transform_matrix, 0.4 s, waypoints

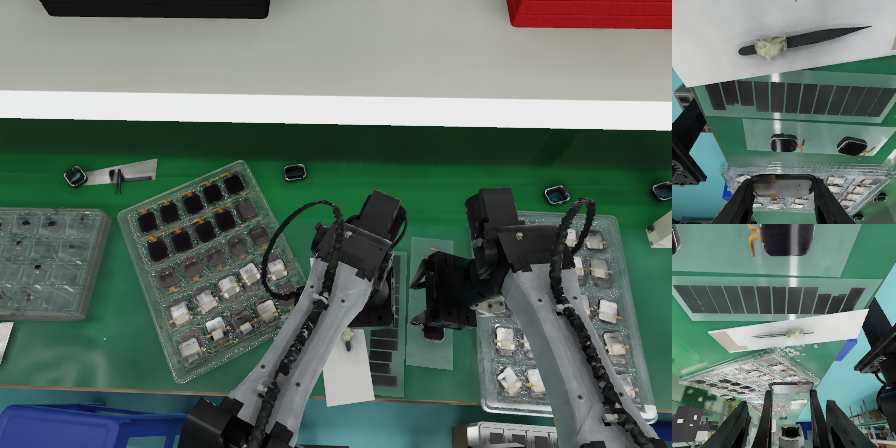R 243 -49 152, 0 49 -87, -100 1 1, 53. L 239 7 131, -1 -25 -97, 100 0 -1, 42. Camera 41 58 836, 44 3 -90, 3 -100 -2
right matrix: -0.010 -1.000 -0.002 0.243 -0.871 0.007 0.491 -0.049 -0.491 0.007 -0.871 0.152; gripper: 0.053
left matrix: 0.000 1.000 -0.007 0.239 0.968 -0.002 -0.249 0.007 -0.249 -0.007 -0.968 0.131; gripper: 0.042

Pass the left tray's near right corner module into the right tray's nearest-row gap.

right matrix: -0.008 -1.000 -0.008 0.238 -0.871 0.003 0.491 -0.017 -0.491 0.011 -0.871 0.122; gripper: 0.054
left gripper: 0.038
